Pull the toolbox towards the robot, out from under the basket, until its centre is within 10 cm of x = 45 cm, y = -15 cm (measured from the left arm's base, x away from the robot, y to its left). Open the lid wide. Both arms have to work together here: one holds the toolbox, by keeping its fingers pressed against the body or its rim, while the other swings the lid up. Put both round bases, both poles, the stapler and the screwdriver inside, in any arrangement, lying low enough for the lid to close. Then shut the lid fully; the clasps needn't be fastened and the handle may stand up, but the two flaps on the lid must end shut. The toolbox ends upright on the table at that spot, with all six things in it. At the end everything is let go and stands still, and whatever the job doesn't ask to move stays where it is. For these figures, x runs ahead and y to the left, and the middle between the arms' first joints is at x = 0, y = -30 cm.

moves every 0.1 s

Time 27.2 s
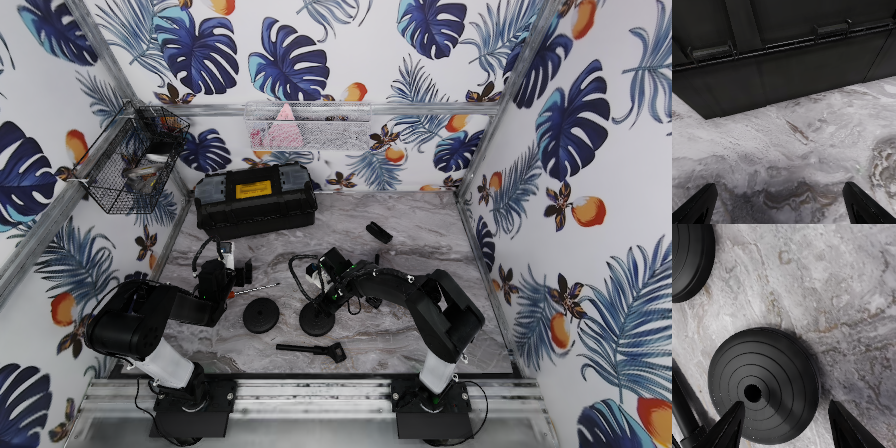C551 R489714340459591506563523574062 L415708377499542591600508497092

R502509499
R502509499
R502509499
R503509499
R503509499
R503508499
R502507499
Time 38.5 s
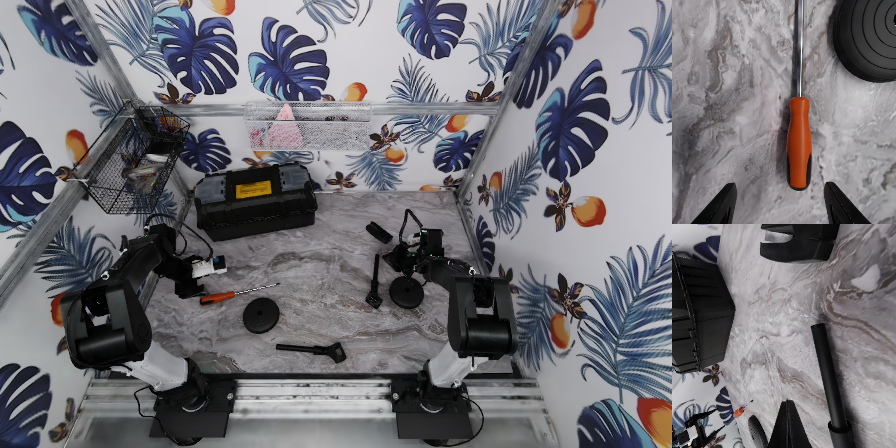C551 R535703378439560553549580465000 L400705352528595513528505404065

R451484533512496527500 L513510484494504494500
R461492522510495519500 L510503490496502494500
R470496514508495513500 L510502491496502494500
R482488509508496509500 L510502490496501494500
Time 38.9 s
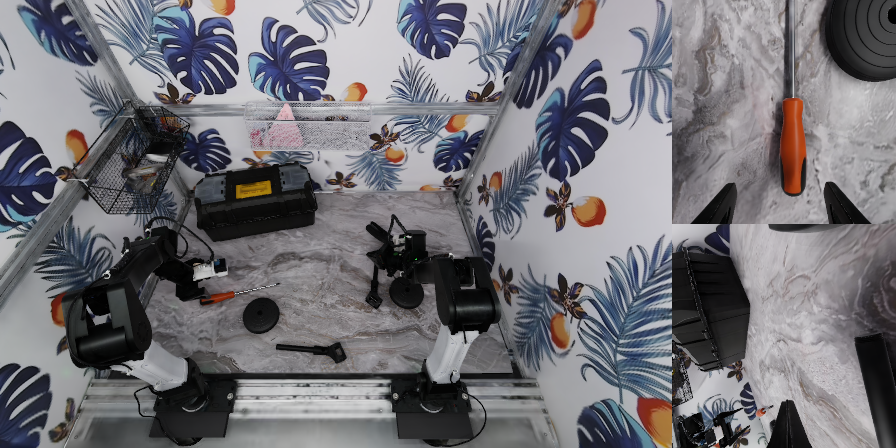C551 R525709383431550552536586465000 L400706351529595512526504404065

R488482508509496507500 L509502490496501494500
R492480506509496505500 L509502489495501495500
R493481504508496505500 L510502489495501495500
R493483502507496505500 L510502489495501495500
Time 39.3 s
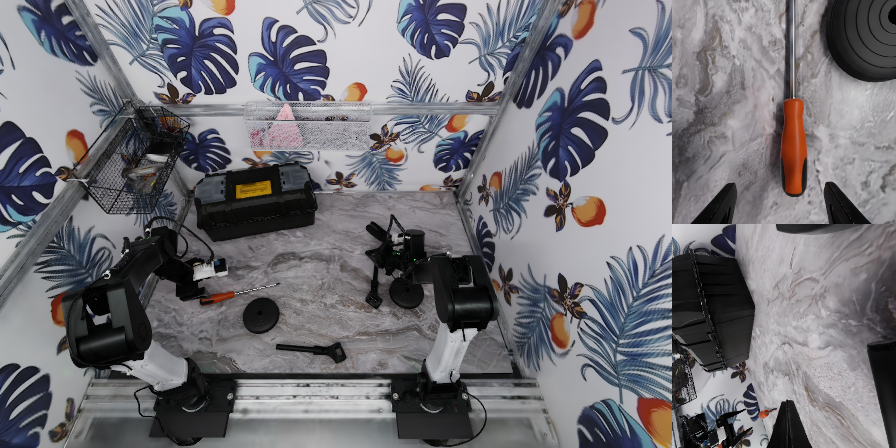C551 R524708384431548554535588467000 L400706352529595512526505404065

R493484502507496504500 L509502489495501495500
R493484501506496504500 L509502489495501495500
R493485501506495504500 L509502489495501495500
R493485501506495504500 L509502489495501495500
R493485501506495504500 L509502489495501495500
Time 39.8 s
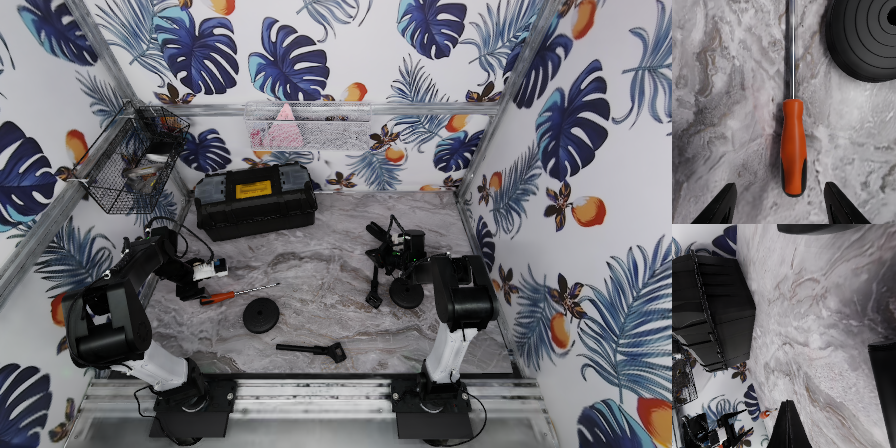C551 R524708384431548554535588467000 L401706351530595512526504404065

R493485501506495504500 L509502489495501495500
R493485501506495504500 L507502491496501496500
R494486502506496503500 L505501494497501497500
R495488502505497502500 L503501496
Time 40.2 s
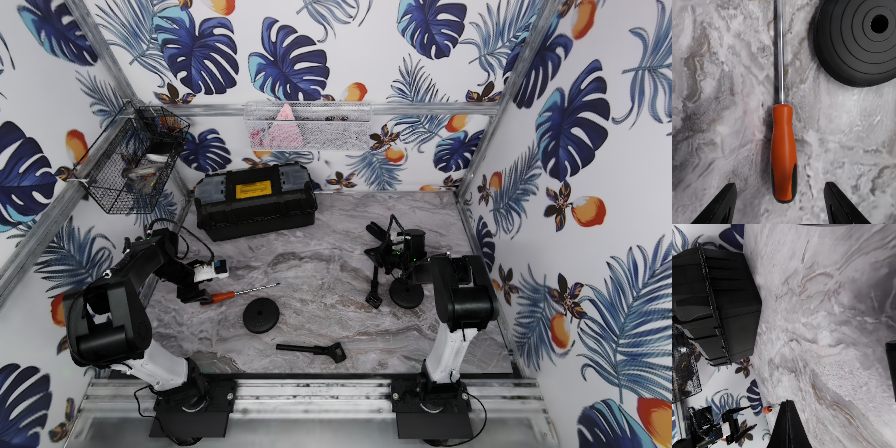C551 R523706384428545553533589470000 L402706350533594509525501403065

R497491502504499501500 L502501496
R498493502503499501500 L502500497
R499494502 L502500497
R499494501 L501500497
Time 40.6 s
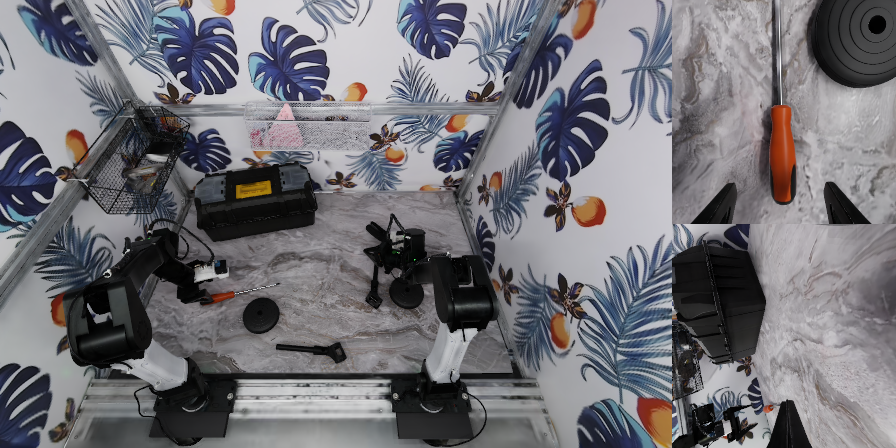C551 R522705384427543553533590472000 L402706350533594509525500403065

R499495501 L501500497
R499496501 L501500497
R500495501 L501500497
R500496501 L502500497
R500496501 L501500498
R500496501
